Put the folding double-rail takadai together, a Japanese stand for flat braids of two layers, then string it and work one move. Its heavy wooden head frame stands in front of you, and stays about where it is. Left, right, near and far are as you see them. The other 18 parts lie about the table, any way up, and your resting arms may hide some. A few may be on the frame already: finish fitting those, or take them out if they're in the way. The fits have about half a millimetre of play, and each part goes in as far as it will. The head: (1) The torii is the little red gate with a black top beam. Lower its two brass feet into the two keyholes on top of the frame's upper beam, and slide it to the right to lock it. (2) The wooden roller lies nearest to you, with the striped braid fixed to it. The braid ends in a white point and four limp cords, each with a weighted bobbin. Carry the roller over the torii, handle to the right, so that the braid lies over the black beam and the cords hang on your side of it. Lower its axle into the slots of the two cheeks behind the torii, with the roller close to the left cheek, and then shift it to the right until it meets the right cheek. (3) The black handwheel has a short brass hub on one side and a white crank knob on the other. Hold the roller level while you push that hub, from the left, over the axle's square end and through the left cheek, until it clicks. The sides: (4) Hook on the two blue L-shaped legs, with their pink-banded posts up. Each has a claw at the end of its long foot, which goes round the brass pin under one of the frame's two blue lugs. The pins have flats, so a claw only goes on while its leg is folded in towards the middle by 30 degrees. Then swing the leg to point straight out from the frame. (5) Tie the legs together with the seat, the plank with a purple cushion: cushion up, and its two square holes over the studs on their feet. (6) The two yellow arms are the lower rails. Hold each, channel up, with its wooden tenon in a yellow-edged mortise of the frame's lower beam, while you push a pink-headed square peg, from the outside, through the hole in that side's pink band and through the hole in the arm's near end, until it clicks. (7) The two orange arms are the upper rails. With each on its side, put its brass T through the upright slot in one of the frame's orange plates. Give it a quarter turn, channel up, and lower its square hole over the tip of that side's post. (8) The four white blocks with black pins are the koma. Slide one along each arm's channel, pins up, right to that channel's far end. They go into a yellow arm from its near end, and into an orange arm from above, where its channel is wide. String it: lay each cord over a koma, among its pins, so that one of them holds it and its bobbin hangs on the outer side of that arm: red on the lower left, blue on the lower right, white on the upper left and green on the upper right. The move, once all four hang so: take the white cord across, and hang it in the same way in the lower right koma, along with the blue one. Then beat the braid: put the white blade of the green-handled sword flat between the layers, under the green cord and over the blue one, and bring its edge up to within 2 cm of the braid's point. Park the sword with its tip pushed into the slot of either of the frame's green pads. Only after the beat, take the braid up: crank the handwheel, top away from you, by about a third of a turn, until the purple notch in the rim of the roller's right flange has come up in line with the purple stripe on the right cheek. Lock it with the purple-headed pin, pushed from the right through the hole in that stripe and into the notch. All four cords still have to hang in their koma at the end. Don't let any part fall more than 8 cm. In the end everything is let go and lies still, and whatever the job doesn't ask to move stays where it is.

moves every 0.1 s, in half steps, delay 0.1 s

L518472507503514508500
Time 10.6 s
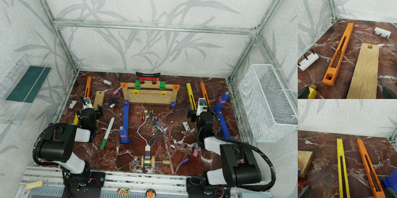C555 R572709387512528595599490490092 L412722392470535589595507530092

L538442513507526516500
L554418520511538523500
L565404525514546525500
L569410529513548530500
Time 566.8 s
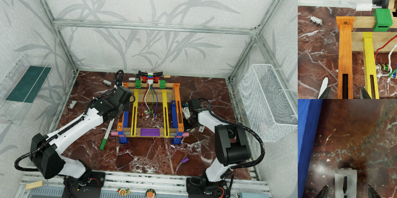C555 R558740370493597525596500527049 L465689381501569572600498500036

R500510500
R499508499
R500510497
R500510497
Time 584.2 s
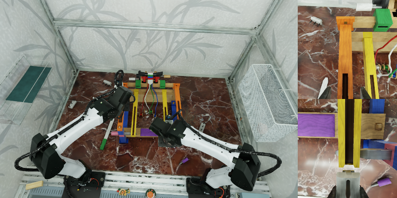C555 R524712334500596527600500499026 L465689381501569572600498500036

hold
hold
hold
R500500503503500500500
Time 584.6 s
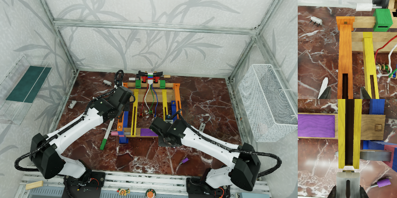C555 R524712334500596527600500500026 L465689381501569572600498500036

R501500507507500501500
R501500507507500501500
R500498506507500501500
R499498504
hold
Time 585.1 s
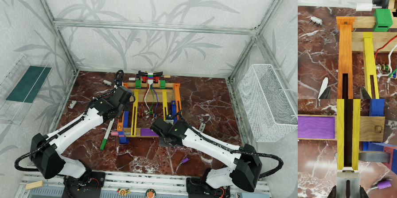C555 R524712335499596529600501500026 L465689381501569572600498500036

hold
hold
hold
hold
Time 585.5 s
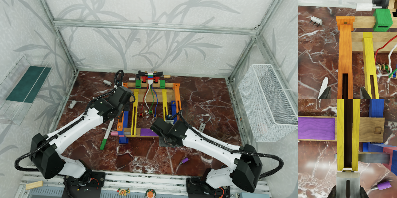C555 R524712335499595530600501500026 L465689381501569572600498500036

hold
hold
hold
hold
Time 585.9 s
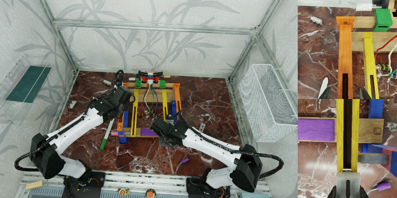C555 R524712335500595530600501500026 L465689381501569572600498500036

hold
hold
hold
hold
hold
hold
R499500499
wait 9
R499500501
R499500504
R499498507
R497498508
R499498510
R497498511
R497498511
R496498510
R496498510
R496498510
R496498510
R496498510
R494498509
R494498506
R497498503
hold
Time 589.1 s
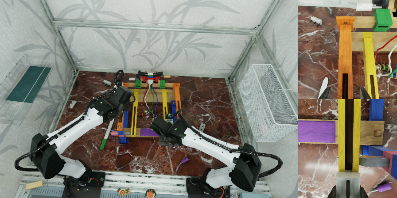C555 R524711336500595531600501500026 L465689381501569572600498500036

hold
R499500504
R499500507
R499500513
R497500514500500500500
R499500516
